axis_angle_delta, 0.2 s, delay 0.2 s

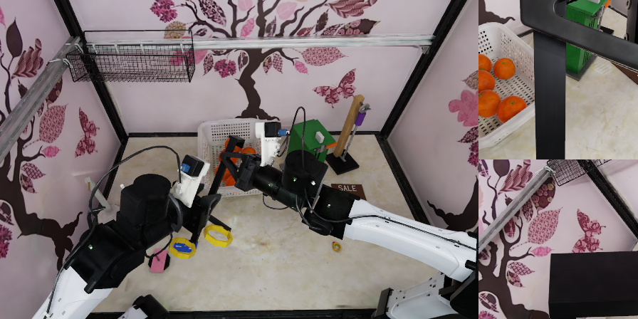R 267 100 409, 60 80 0, 61 -46 -64, 8. L 203 143 361, 72 -55 -42, -60 -80 1, 45. Camera -139 77 873, 65 -1 -76, -2 -100 -1

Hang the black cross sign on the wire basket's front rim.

right position: 0.0 0.0 0.0; gripper: 0.0
left position: 1.4 -0.9 -0.9; rotation: -0.78 -0.48 0.40 1.0; gripper: 4.6
